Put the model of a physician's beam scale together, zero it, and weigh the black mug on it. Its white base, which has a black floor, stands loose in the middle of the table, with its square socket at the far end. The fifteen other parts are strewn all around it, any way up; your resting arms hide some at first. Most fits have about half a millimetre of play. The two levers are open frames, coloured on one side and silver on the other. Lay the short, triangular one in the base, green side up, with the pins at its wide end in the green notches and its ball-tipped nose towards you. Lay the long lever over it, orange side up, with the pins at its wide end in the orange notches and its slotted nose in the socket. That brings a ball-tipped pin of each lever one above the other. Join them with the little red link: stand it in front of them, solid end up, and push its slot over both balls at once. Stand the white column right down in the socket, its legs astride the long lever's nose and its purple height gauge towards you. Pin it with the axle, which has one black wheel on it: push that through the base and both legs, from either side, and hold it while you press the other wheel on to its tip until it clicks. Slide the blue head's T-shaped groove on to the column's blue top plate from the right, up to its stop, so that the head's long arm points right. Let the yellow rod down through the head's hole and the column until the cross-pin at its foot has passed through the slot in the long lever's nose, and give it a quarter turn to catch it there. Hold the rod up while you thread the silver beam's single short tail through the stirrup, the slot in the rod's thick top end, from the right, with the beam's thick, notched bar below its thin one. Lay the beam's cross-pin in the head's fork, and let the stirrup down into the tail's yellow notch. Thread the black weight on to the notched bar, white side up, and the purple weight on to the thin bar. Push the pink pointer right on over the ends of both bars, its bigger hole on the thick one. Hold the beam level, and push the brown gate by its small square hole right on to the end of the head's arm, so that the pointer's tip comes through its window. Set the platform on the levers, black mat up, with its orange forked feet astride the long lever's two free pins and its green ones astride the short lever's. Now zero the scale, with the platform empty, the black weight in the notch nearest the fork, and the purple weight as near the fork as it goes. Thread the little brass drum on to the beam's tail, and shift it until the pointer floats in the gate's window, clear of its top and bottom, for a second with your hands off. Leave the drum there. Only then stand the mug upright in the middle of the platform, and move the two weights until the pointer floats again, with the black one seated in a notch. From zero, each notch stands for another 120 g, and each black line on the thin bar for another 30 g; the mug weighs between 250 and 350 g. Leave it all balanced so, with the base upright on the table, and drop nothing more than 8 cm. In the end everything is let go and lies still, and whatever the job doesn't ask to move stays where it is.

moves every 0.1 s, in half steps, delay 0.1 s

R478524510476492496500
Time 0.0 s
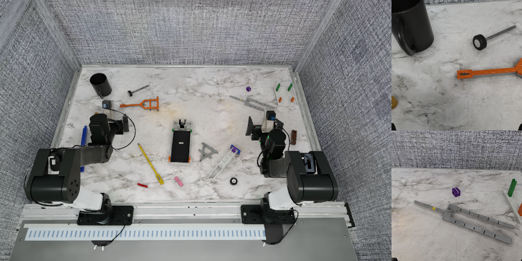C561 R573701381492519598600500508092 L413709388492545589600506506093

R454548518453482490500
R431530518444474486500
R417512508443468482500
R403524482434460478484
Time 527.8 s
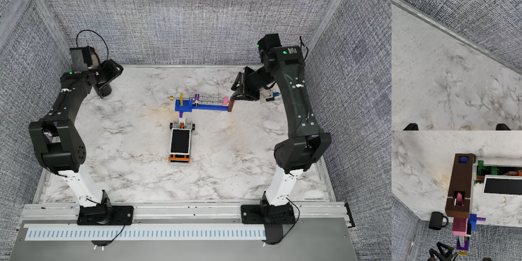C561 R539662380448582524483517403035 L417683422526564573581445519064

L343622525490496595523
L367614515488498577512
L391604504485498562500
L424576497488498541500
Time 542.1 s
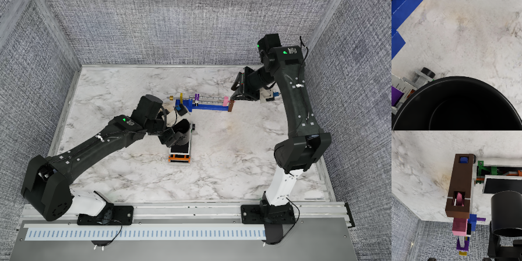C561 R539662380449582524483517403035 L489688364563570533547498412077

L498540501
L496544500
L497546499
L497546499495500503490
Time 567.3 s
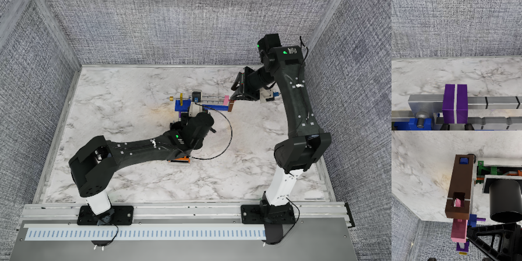C561 R539662380449582524483517403035 L501676381506524597600495495012

L511500502
L511500502
L513500501
L511500502503500493500
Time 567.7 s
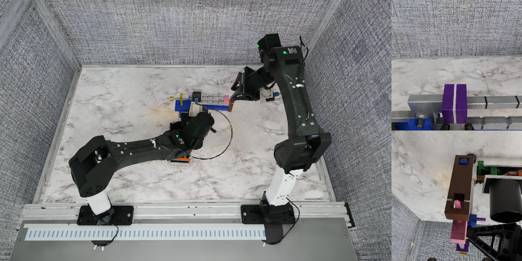C561 R539662380449582524483517403035 L501675381506524597600496495012

L500500500500500500500
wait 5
L503500501
hold
L504502500
L504502500
L507500500
L509502499
L512500500
L512500500
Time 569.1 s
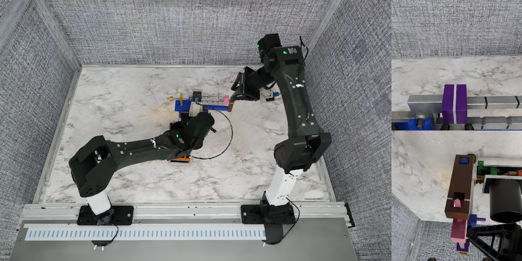C561 R539662380449582524483517403035 L501675381506525597600497495012

L513500501
L514500500
L517502501
L517502501
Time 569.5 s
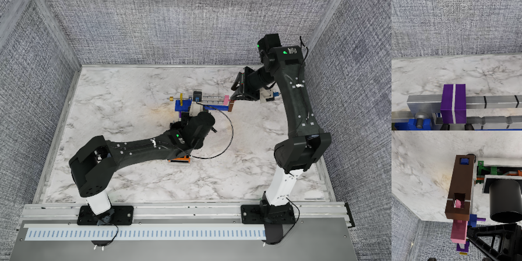C561 R539662380449582524483517403035 L501675381506525597600498495012

L519500500
L519500500
L521500499
L517500501
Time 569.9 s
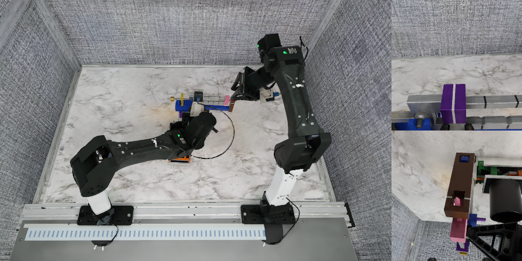C561 R539662380449582524483517403035 L502675381505525597600498495012

L514500500
L514500500
L514500500
L514500500
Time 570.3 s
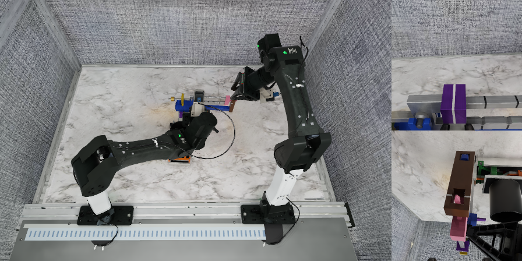C561 R539662380449582524483517403035 L502675381505525597600498496012

L512500500
L512500500
L509500499
L507500500
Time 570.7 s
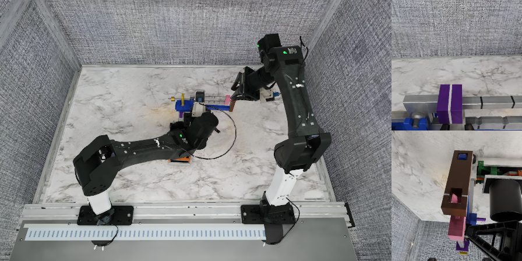C561 R539662380449582524483517403035 L503676381505524597600497496012

L504500500
hold
hold
hold
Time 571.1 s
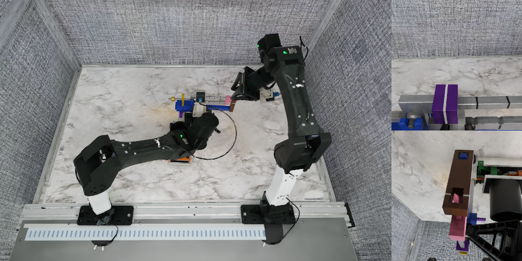C561 R539662380449582524483517403035 L504676381506524597600496495012

hold
L496500500
hold
hold
hold
hold
L496502500
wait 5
L496500500
L496500500
L496500500
L494500499
L494500499
L493500500
L493500500
L492500498
L492500498
L492500498
L490500499
L489500498
L490500499
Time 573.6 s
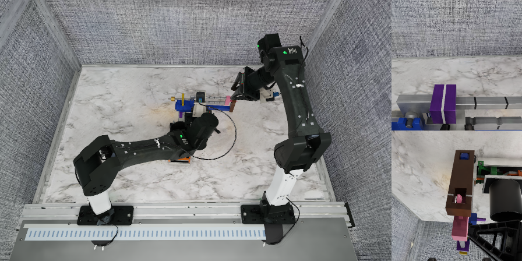C561 R539662380449582524483517403035 L504675380507524597600495494012

L493502500
L494502502
L495502503
L497502502
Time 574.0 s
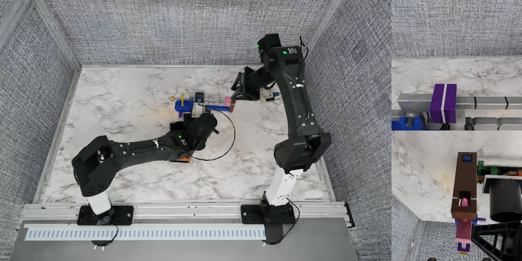C561 R539662380449582524483517403035 L504675380507524597600495494012

L497502502
L497502502
L497502502
L497502502
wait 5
R521504499
R541506497501498497500
R558512501502498499500
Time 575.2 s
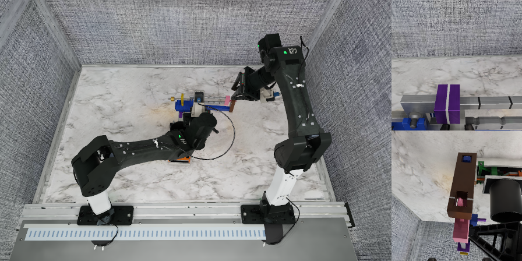C561 R540663380449582524482518403035 L503675380507524597600496494012

R563512502504498500500
R550530501503496501488
R537538498506496501488
R514548496506494501480
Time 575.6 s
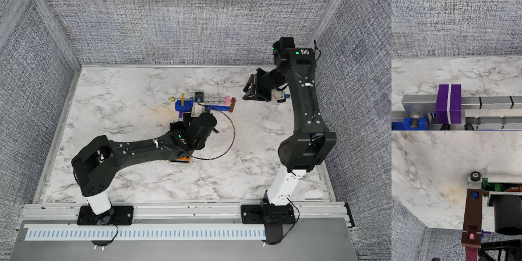C561 R551668381451584525480516404027 L503676380507524597600496494012

R499548498511494502486
R492546503514494503484
R490542507514496503491
R489524509514496503500
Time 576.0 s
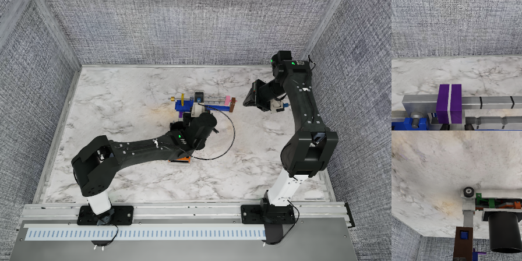C561 R553679379451584522480514403000 L503676380507524597600496494012

R487516509511498502500
R484512505509498503500
R483510499507498503500
R477500498507498503500
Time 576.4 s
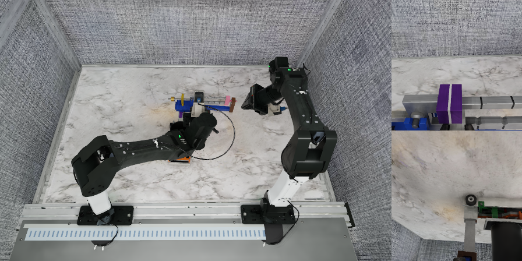C561 R553685380451584523481516403000 L503676380506524597600496494012

R473492498507498503500
R472486497
R475486495
R485488495
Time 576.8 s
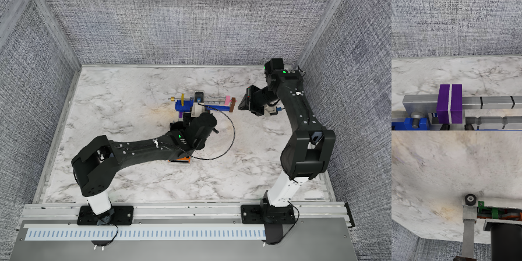C561 R549686381450583524482517403000 L503676380506524597600496494012

R491488494
R494488494
R494490494
R494488494
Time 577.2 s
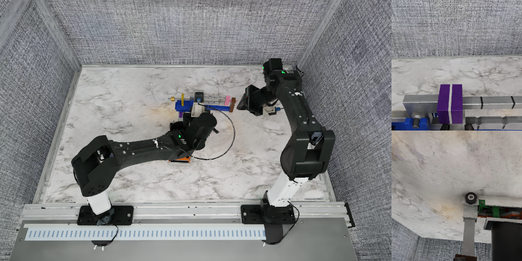C561 R549686381450583524482517403000 L503676380506524597600496494012

R492490495
R491494497
R492498498
R494502499
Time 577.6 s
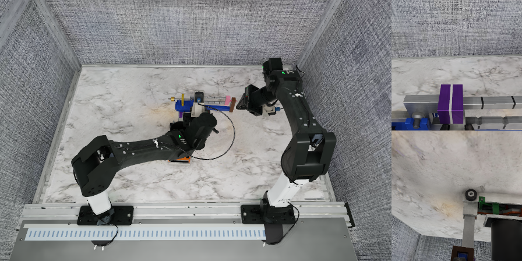C561 R547685380450583525482518403000 L503676380506524597600496494012

R496502500
hold
R496500500
R496500500
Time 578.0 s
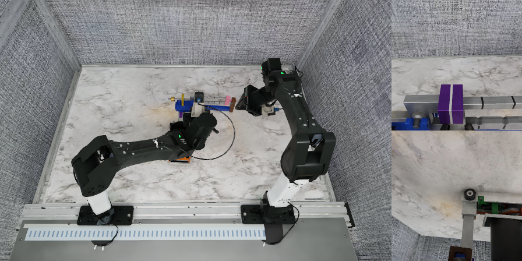C561 R547685380450583525482518403000 L503676380506524597600496494012

R496500500
hold
hold
hold
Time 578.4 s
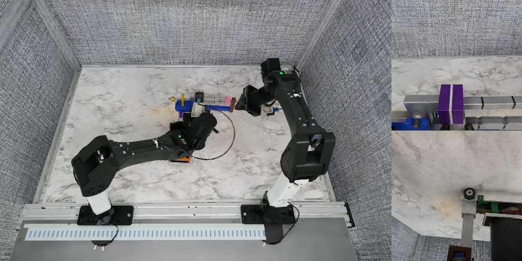C561 R546685380450583525482517403000 L503676380506524597600496494012

hold
R498500501
hold
R497500502
hold
R498500504
R498500504
R498500504
R498500504
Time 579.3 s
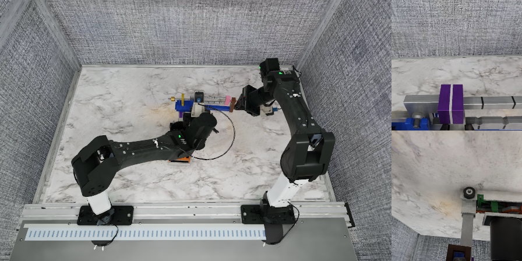C561 R545685380449583524482517403000 L503676380506524597600496494012

R498500504
R496500505
R496500505
R496500505
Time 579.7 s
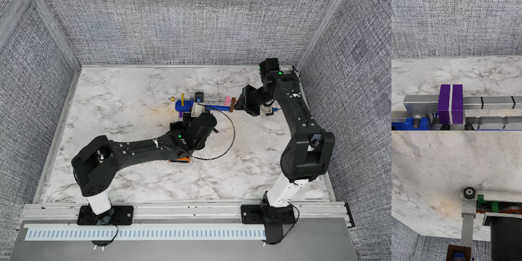C561 R545685380450583524481517403000 L503676380506524597600496494012

R495498503
R493498504
R493498504
R493498504
R493498504
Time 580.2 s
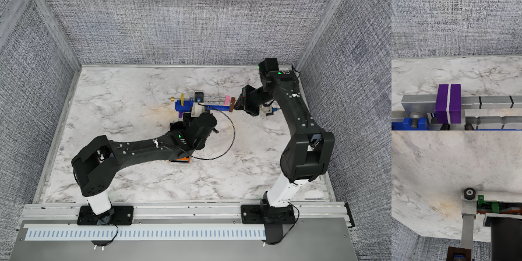C561 R545685380450583525481517403000 L503676380506524597600496494012

R493498504
R493496504
R491496504
R492498503
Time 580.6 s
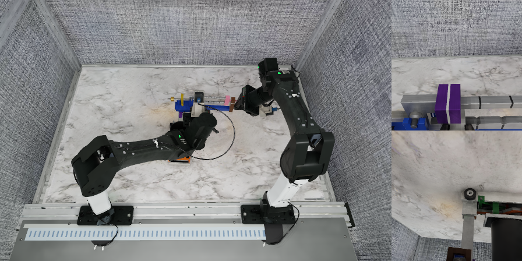C561 R545685380451583525481518403000 L503676380506524597600496495012

R494500502
R497500502
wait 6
L504500500
L504500500
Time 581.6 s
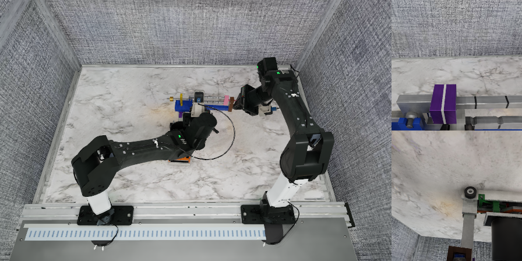C561 R544685380450583525482518403000 L503675380506524597600496495012

L504500500
hold
L503500501
L503500501
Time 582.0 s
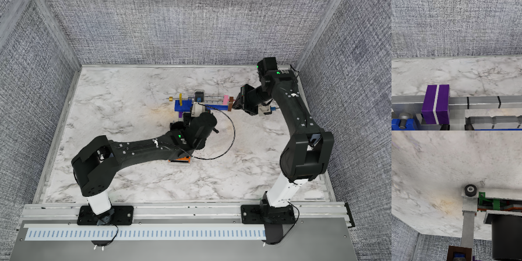C561 R544684380449583525482518403000 L503675381507524597600496494012

L506500501
L506500501
L508500502
L511500502
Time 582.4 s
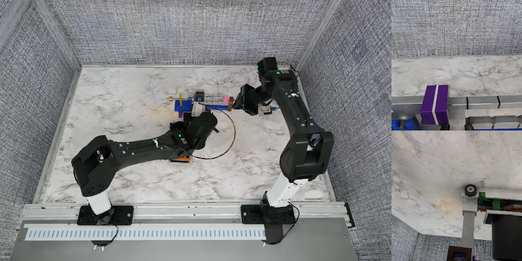C561 R544684380449583525482518403000 L503675381507525597600497494012

L513500501
L513500501
L512500500
L512500500
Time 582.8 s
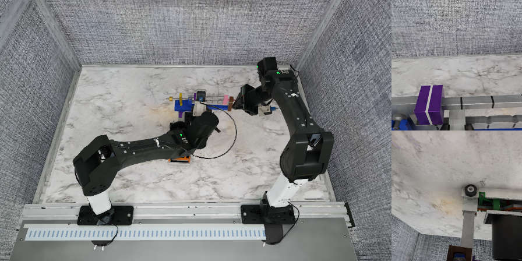C561 R544684380449583525482518403000 L504675381507525597600497494012

L512500500
L513500499
L513500499
L513500499
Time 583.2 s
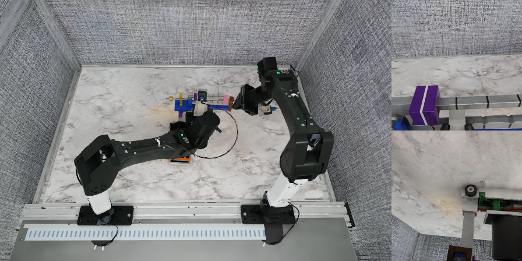C561 R544684380449583525482518403000 L505675381507525597600497494012

L513500499
L513500499
L513500499
L513500499
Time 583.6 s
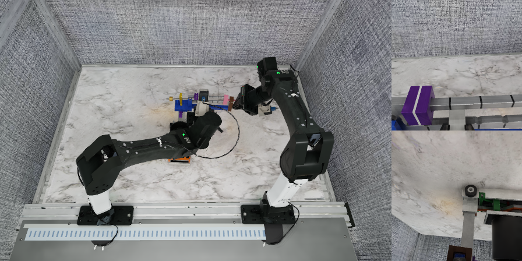C561 R544684380450583525482518403000 L506675381507525597600497493012

L513500499
L513500499
L513500499
L513500499
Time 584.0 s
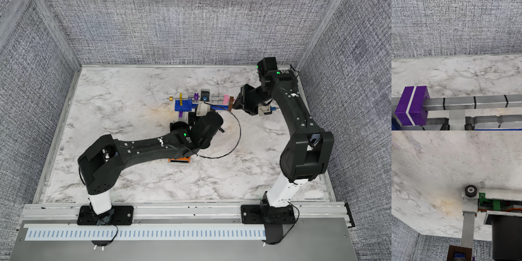C561 R544684380450583525482518403000 L507675381507525597600497494012

L515500497
L513500499
L513500499
L513500499
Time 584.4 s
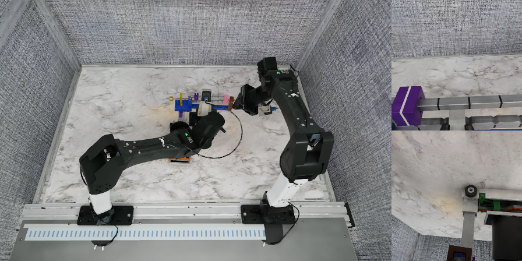C561 R544684380450583525482518403000 L508675381507525597600497494012

L513500499
L513500499
L511500498
L511502498
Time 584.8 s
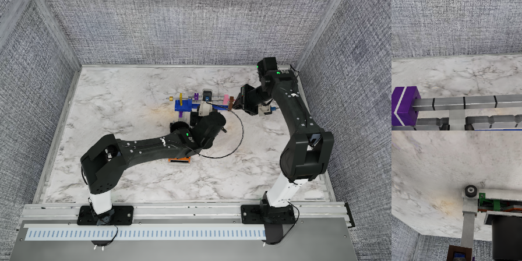C561 R544684380450583525482518403000 L509675381507525597600497494012

L511502498
L512502500
L511502498
L504502500
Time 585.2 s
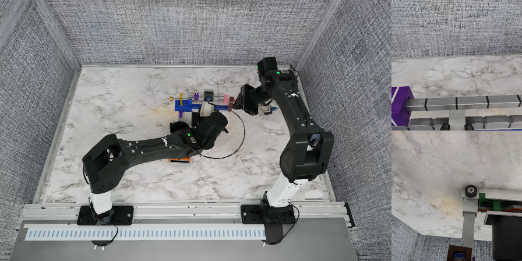C561 R544684380450583525482518403000 L511675380507525597600497494012

hold
hold
hold
hold
hold
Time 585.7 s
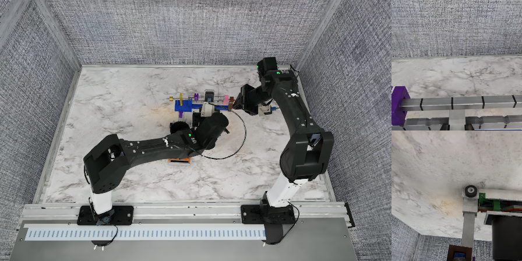C561 R544684380450583525482518403000 L511675380507524597600496494012

L496504500
L496504500
L496504500
L496504500
L496504500
L496504500
L496504500
L496504500
L496504500
L496504500
L498504501
L497504499
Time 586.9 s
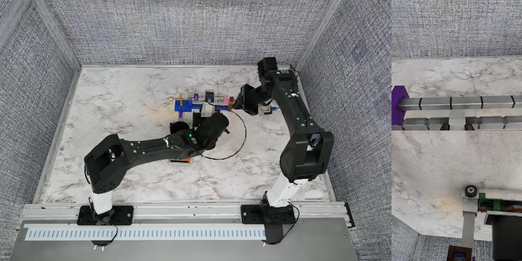C561 R544684380450583525482518403000 L511675380506524597600496495012

L497504499
L498504501
L500504500
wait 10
L500504500
L499504498
L499504498
hold
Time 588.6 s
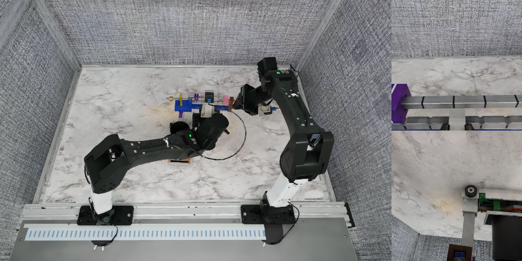C561 R544684380450583525482518403000 L511675380506524597600496495012

hold
hold
hold
L500500500500500500523
L500500500500500500523
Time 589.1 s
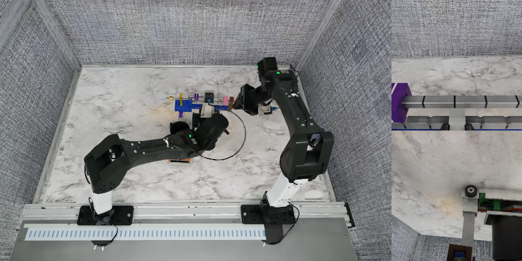C561 R544684380450583525482518403000 L511676380506524597600496495017

L500500500500500500513
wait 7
R502500499 L498498494
R503500501 L498496489
R504500500 L495496484
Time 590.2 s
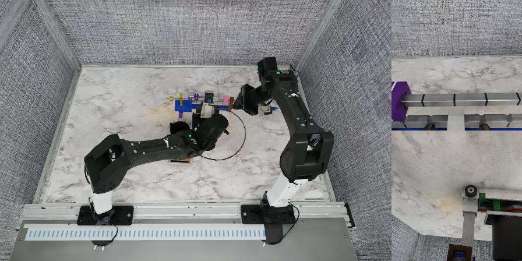C561 R544684380450583525482518403000 L511676380506524597600496495034

R504500500 L496492479500496500500
R503500498500498500500 L494484468
R503500498 L493476459
R516500495497496499500 L485468458501498497500
